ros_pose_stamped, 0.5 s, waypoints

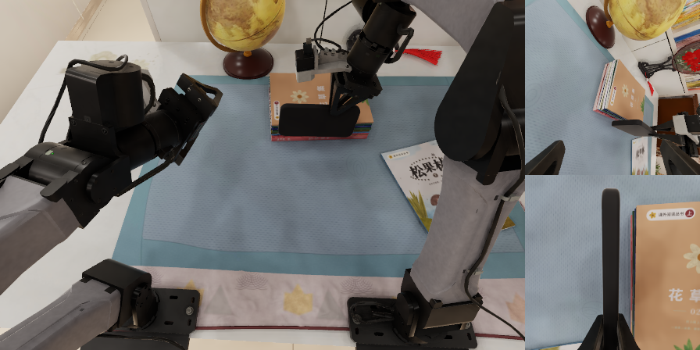R 363 -113 133, -12 30 -95, 99 5 -11, 13. L 291 129 184, 79 -36 -49, 22 -57 79, 91. Camera -43 0 545, 51 5 -86, 5 -100 -3
right_pose: {position: {x: 0.3626, y: -0.1131, z: 0.1328}, orientation: {x: -0.684, y: -0.710, z: -0.068, w: 0.150}}
right_gripper: {position: 0.0126}
left_pose: {position: {x: 0.2914, y: 0.1290, z: 0.1840}, orientation: {x: 0.810, y: 0.296, z: 0.361, w: 0.356}}
left_gripper: {position: 0.0913}

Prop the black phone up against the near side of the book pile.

right_pose: {position: {x: 0.3734, y: -0.1306, z: 0.1028}, orientation: {x: -0.679, y: -0.720, z: -0.033, w: 0.141}}
right_gripper: {position: 0.0000}
left_pose: {position: {x: 0.2914, y: 0.1290, z: 0.1836}, orientation: {x: 0.806, y: 0.297, z: 0.364, w: 0.359}}
left_gripper: {position: 0.0920}
